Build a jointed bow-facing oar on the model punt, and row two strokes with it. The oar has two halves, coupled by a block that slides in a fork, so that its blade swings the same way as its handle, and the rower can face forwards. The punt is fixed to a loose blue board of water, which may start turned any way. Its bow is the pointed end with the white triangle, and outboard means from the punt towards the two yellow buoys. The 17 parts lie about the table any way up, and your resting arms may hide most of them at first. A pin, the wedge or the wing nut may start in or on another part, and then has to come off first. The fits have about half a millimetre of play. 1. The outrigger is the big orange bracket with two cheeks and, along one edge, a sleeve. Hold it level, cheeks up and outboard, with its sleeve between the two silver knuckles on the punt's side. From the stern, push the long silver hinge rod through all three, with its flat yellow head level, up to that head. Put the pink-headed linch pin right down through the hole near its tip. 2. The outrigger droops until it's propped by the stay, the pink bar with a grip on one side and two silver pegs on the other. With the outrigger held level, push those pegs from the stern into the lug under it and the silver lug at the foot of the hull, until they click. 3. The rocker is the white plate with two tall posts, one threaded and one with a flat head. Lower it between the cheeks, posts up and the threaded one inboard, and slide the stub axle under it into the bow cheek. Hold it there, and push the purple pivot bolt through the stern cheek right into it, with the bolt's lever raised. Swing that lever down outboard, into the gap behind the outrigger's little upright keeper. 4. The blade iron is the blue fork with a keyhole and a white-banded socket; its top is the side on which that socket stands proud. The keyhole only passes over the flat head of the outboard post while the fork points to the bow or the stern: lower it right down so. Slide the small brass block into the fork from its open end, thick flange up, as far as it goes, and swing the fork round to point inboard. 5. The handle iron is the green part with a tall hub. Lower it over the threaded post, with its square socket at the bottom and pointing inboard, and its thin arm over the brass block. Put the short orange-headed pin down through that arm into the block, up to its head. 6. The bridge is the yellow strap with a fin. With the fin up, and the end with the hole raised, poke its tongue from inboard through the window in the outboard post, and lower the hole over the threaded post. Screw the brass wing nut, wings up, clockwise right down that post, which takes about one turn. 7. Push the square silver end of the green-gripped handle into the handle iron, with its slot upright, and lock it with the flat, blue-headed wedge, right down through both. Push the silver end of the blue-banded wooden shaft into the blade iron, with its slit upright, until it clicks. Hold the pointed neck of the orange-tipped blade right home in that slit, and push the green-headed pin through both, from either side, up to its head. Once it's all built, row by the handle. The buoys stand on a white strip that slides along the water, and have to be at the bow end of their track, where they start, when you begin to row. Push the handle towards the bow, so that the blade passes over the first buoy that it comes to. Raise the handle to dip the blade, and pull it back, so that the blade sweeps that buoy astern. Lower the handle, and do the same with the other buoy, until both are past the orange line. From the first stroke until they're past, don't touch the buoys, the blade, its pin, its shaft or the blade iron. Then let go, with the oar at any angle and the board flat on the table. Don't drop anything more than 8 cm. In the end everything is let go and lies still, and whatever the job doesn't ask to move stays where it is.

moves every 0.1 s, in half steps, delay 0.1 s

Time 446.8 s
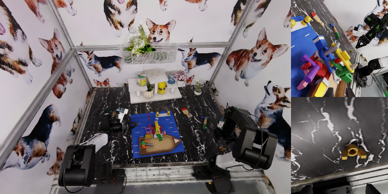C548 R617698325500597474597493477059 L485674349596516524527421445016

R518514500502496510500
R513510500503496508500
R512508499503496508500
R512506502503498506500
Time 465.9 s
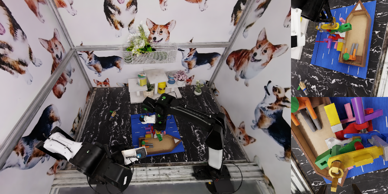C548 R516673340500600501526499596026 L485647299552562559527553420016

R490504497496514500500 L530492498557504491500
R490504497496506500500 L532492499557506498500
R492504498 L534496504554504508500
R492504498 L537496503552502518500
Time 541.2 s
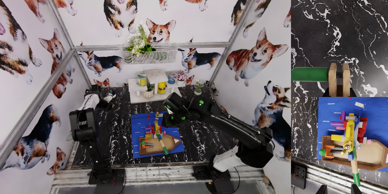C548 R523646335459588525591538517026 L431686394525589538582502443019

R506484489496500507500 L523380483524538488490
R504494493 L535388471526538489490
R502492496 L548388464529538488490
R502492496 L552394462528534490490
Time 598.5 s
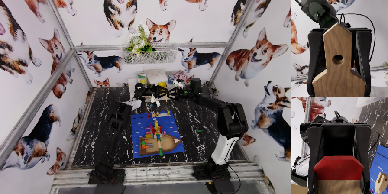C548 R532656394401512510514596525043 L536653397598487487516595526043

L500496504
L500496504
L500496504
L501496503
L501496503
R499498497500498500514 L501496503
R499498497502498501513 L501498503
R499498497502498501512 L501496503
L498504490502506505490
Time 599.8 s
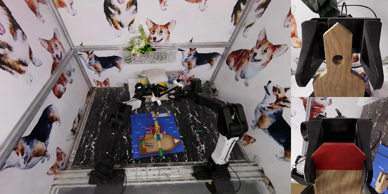C548 R532656393401511509513596526055 L537652399599485491516595526043

R534496500 L499504488503506504490
R530496500 L499502493
R530492500
R523488499
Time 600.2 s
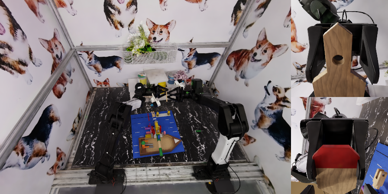C548 R535657393401511508513596526055 L537653398598487488516595526043

R526484498
R527482501
R527478501503502499500
R527476501
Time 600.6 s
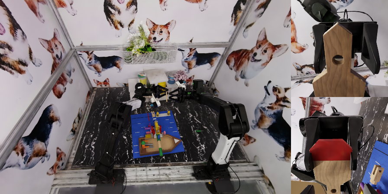C548 R537658393401512508514596524055 L537653398598487488515595526043

R521476499
R514478498 L500494500
R509478500 L500494500
R509476500 L500492500
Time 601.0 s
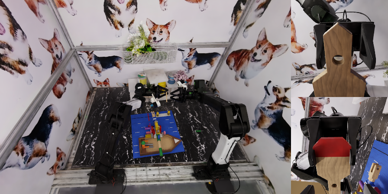C548 R539658393401512508514596524055 L537654398599488488515595526043

R508474502 L500492500
R508474502 L500492500
R506476501 L500492500
R505482498 L500492500
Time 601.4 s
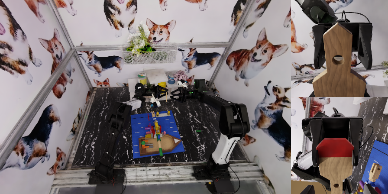C548 R540656393401512509514596525055 L536654398599487488515595526043

R504488497 L500494500
R501492498 L500496500
hold
hold
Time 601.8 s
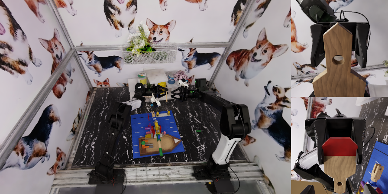C548 R540655393401512509514596526055 L536653398599487489515595526043

hold
R508512493488508494500 L471502512495498502490
R518522487477516488500 L444502525491494504490
R518524487479516489500 L446500521491496504490
R519534485473518486500 L430500526489494503490
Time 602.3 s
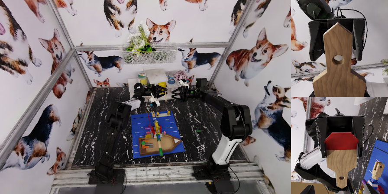C548 R542653391402514512517596522055 L532653400599488492514596524043

R519548485467520485500 L426504525487496504490
R521556486464520483500 L427510523486498506490
R524556485462522482477 L424524524486496506490
R524554483463524481477 L425536522486496506490
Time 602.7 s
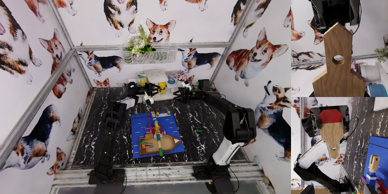C548 R544656389404521517523597510045 L521654406599489498511598519043

R523554483465524481487 L434544518486498506490
R524554481462524482500 L451560512486498506490
R525556482462524482500 L464580508486498506490
R527556483462524482500 L475596505483498507490
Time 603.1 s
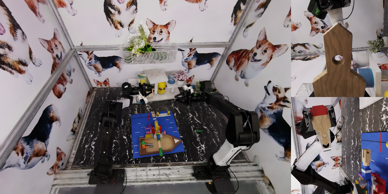C548 R547660386408531522530595495032 L512659408600491503509599513043

R526558480463524481500 L485610503483496507490
R526558480463524481500 L490624506483494507490
R526556480463524481500 L492632507481492506490
R530558477461526480500 L495638506479490505490
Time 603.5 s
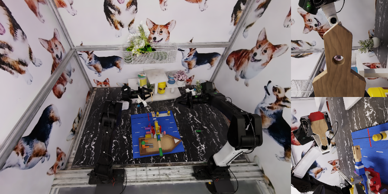C548 R551663384412541526536591480032 L511669408600493506506599508043

R531560476460528477500 L496638503479490505490
R528558476464524479500 L497620501484492505490
R532560474462528478500 L500606491487492504490
R535566471458530476500 L503596481489494503490
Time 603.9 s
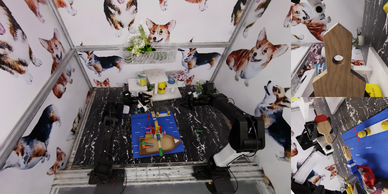C548 R554667381419551529541584466032 L510683408599496512504600499043

R540570467456534472500 L502576483492496503490
R543570466455536470500 L501560489
R545572462454538467500 L503546495
R544574460454538467500 L503542495
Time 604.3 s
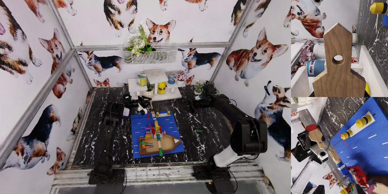C548 R559673378430565531544572447032 L509688407599497515503600498043

R546574459455538465500 L504542493
R545574458458538464500 L504544493495504502490
R544572455459538463500 L504540493495504502490
R545572453459538463500 L501524494
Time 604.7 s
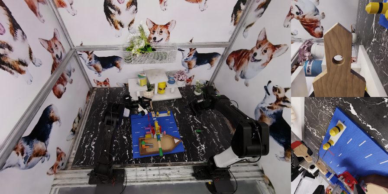C548 R565679373446578530543556429032 L510692406599498515503600495043

R549570454460538461500 L500506496
R552572453462538460500 L501494498
R553572451464538456500 L501494498
R552572448465538455500 L501496498
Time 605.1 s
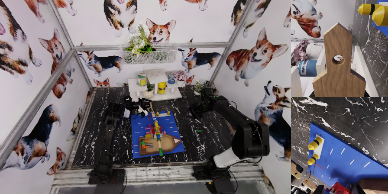C548 R570685369462589525538539417032 L510694406599498515503600495043

R554568449468538454500 L500496500
R558566449469538452500 L500496500
R561568448471538451500 L500496500
R562568447472538449500 L499496502
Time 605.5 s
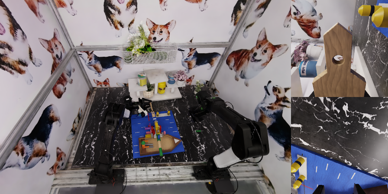C548 R575691364482596520531525408032 L510694406599498514503600495043

R560568446473536448500 L499496502
R558564449476532451500 L499496502
R555560455478528455500 L499496502
R547550462480522465500 L499496502
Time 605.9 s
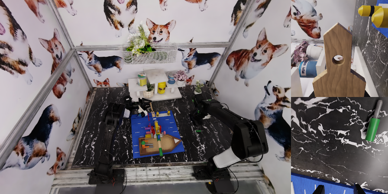C548 R580696360501599515522515404032 L510694406599498514503600495043

R541544465484518467500 L499496502
R536540465484516469500 L499496502
R536542462483514468500 L501496503
R537542463482512470500 L501496503
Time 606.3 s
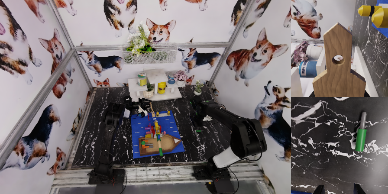C548 R582698358510599513517512402032 L510693406599498514503600495043

R537542463482512470500
R537540460484512469500
R533536463485510472500
R529532466485508476500
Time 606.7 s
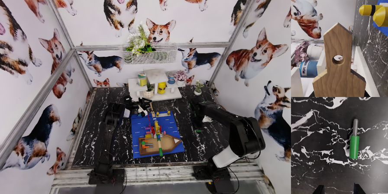C548 R584701357517598511514509401032 L510693406599498514503600496043

R528526472486506479500
R526526473487506482500
R524526472487504482500
R524526472486504484500
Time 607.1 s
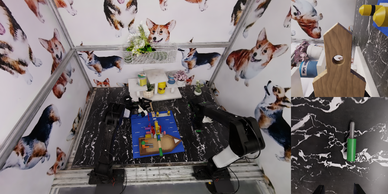C548 R585701356519598510512508401032 L510693406599498514503600496043

R519522476488502485500
R513510484492502489500
R507502490497500494500
R505500494
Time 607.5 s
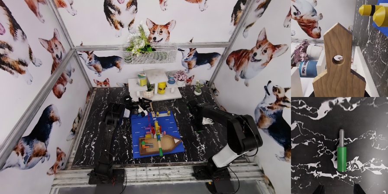C548 R587704354525597506511503401032 L510693406599498514503600495043

R502500496
hold
hold
hold
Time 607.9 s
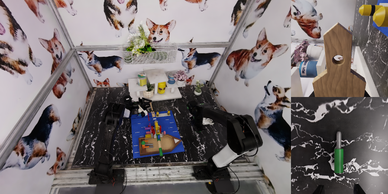C548 R588704353526596505511502401032 L510693406599498514503600495043

hold
R510514503500500496500
R518528505501500489500
R522534505501498485500
R521536511504498488500
R518528516507498490500
R515522519508498493500
